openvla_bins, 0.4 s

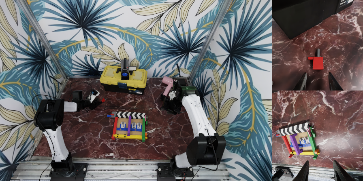R 173 120 791, -31 46 83, 90 42 11, 40. L -291 85 1034, 61 -8 78, 66 59 -46, 37. Camera 898, 2 -62 -79

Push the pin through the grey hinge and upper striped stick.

128 128 128 128 128 128 113 134 128 136 128 129 129 103
